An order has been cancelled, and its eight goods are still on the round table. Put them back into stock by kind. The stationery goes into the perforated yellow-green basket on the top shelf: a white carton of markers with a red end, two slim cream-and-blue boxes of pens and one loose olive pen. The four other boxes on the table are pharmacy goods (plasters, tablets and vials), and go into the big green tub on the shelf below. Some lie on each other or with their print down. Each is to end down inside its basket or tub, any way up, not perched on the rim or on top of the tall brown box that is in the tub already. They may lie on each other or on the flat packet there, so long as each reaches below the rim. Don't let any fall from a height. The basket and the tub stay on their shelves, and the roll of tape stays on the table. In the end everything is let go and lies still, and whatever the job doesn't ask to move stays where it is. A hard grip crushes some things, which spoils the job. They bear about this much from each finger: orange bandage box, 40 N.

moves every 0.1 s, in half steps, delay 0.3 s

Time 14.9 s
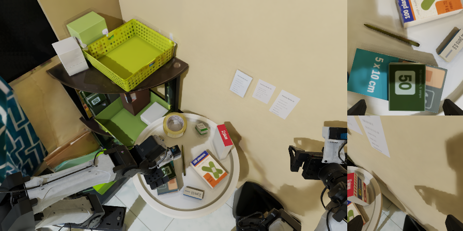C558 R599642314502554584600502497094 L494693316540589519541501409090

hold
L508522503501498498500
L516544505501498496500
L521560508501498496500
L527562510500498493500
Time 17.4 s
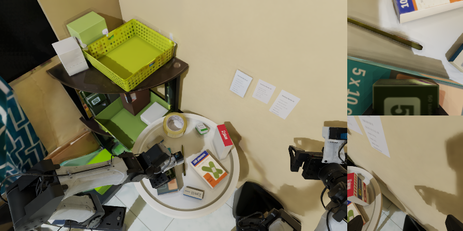C558 R599642314502554584600502497094 L497707316542589518541499409057

L498458499505500494494
L497466500504500495494
L500470503505500494494
L505472504505500494504
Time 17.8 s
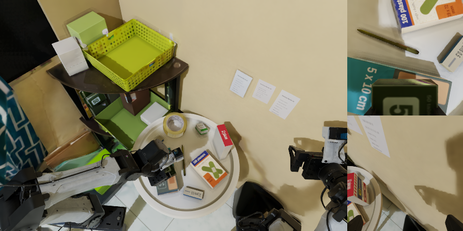C558 R599642314502554584600502497094 L497698317545587521542500409054

L505476504505500494500
L505478504504500495500
L504478505504500495500
L505478504505500494500
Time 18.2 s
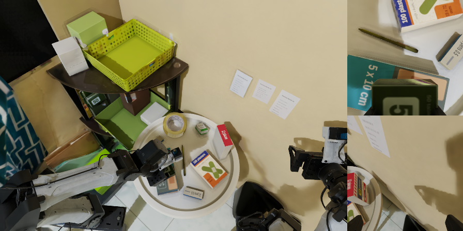C558 R599642314502554584600502497094 L497697316545587521542500409054

L506480505505500494500
L505486504
L502492504
hold
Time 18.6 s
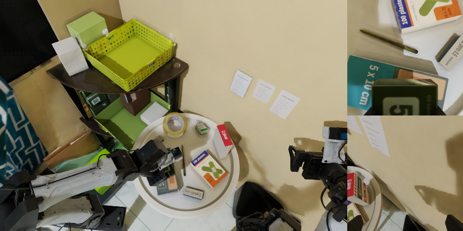C558 R599642314502554584600502497094 L497696316546586521542500409054

hold
hold
L483502522503498500500
L467504548504492498500
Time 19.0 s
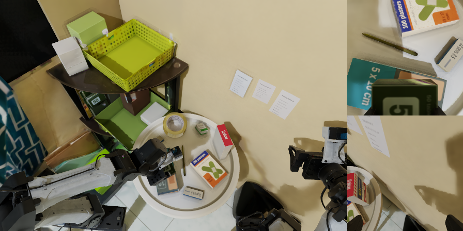C558 R599642314502554584600502497094 L497694317547585522542500409054

L443508580508488496500
L430514597509488494500
L423516610513490492500
L422516614516492492500
L422522617515492494500
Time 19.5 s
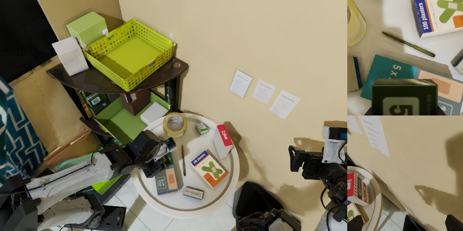C558 R599642314502554584600502497094 L493694324546584527548501412054

L421528618515492494500
L424536615512490494500
L428534616512488494500
L440536607509490494500
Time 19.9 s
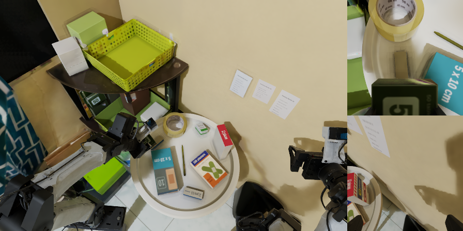C558 R599642314502554584600502497094 L474695347543581541563506423054

L447542598507490498500
L460556577498494499500
L469568562492496501500
L474576548481496506500
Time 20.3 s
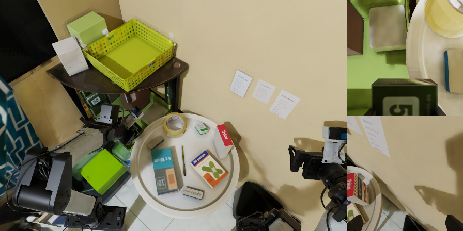C558 R599642314502554584600502497094 L461702362538581546572506430054

L474582541474496508500
L477586550476498509500
L476592555477496510500
L480592533481498508500
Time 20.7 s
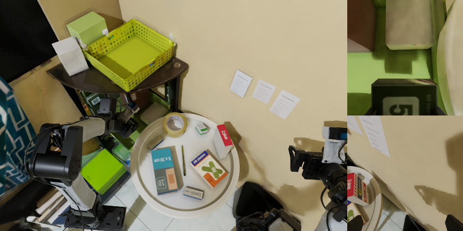C558 R599642314502554584600502497094 L455712373534583544576504435054

L486588509485500506500
L488574486488502503500
L492562484492502501500
L494550485494502501500
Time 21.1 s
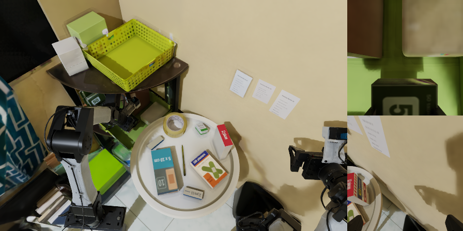C558 R599642314502554584600502497094 L452725385528589537577501437054

L494544485494502501500
L494540481492502501500
L494536478492502501500
L494532478492502501500
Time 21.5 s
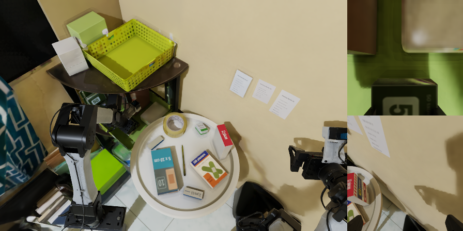C558 R599642314502554584600502497094 L452731384528590534577500437054

L494530478493502500500
L494530478493502500500
L494530478493502500500
L497528478493502500500
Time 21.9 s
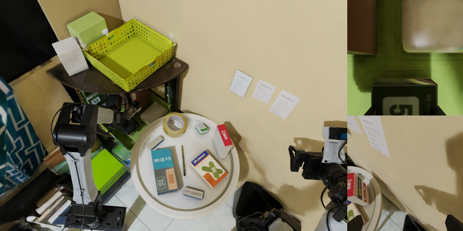C558 R599642314502554584600502497094 L451732385527590534578501437054

L499520482493502500500
L502508491
hold
hold
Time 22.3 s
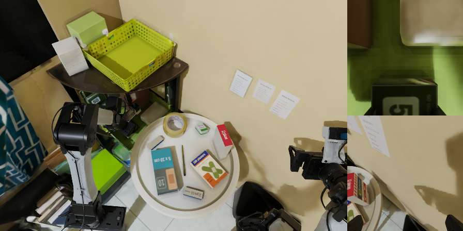C558 R599642314502554584600502497094 L451735383527591533577500437054

hold
L501498498498500499524
L501498498498500499524
L500500500498500499515
